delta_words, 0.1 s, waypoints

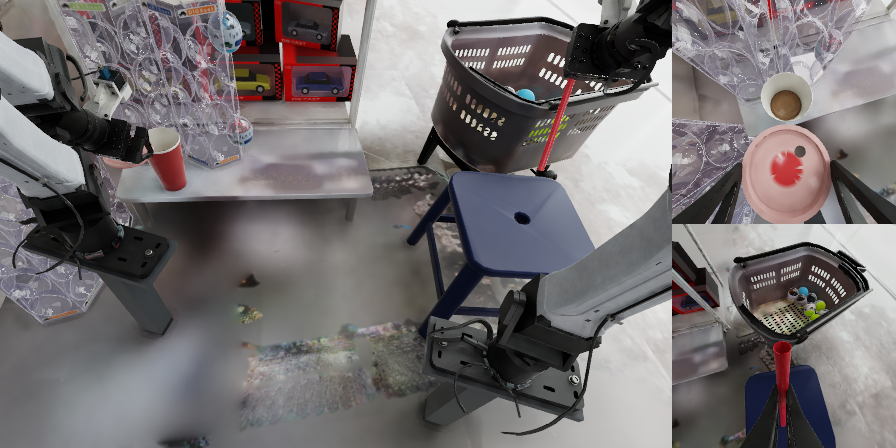R 410 272 554, 18 67 72, 98 -5 -19, 9. L -363 497 550, 8 82 56, 99 2 -17, 90. Camera 690, 7 78 62, 100 -9 0

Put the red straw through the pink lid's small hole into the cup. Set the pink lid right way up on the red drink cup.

R right 2 up 47 away 7 tipaway 11 cw 1 tipright 1 close 9 L right 5 up 1 near 2 cw 2 close 11
